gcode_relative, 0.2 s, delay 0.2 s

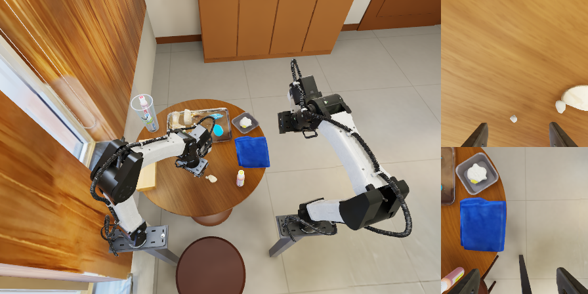R 284 -262 249, 47 0 -88, 0 -100 0, 69. L 243 91 38, 4 -7 -100, -59 -80 3, 55. Camera -193 2 900, 53 -2 -85, -7 -100 -3

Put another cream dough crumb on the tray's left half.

T1 G91 G1 X0.0 Y0.0 Z0.0 A0.0 B0.0 C0.0 S69.5
T2 G91 G1 X0.2 Y-0.3 Z0.4 A0.0 B-0.1 C0.0 S55.9
